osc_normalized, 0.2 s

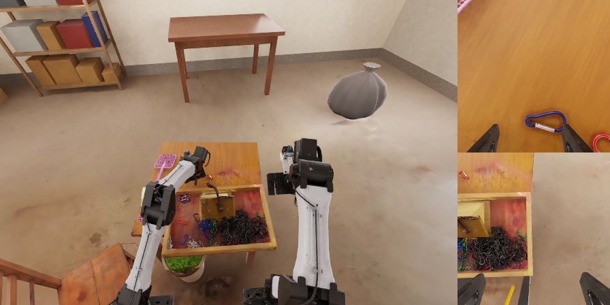R 273 -278 302, 48 0 -88, -2 -100 -1, 95. L 559 86 15, 44 23 -87, 37 -93 -5, 64. Camera -114 -64 876, 70 -4 -72, -7 -100 0

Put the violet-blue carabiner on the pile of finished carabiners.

[0.000, 0.000, 0.000, 0.000, 0.000, 0.000, -1.00, 0.001, 0.000, -0.025, 0.004, 0.002, 0.003, -0.36]
